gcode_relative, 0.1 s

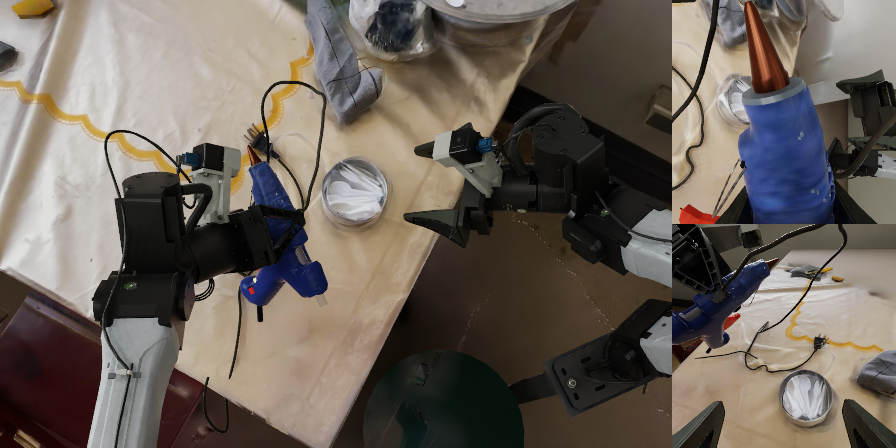R 291 -112 190, 51 79 -33, 83 -56 -6, 87. L 307 60 197, 15 -83 -54, -36 -55 75, 50. Camera 42 103 1055, 27 -11 -96, -39 -92 0

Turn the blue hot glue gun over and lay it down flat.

T1 G91 G1 X0.0 Y9.5 Z-4.2 A1.4 B-1.8 C3.2 S86.0
T2 G91 G1 X-0.3 Y-2.4 Z7.2 A-3.6 B-1.2 C-1.1 S7.7
